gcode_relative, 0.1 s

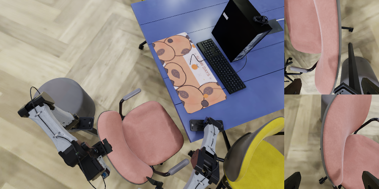R -326 -23 69, 47 65 -61, 87 -46 17, 92. L -167 186 136, 10 -20 -98, -55 80 -22, 92. Camera -182 -13 978, 36 1 -93, 2 -100 0

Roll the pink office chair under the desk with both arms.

T1 G91 G1 X0.8 Y0.4 Z-1.1
T2 G91 G1 X-0.6 Y0.4 Z-2.4 A0.0 B0.0 C-0.4 S92.2
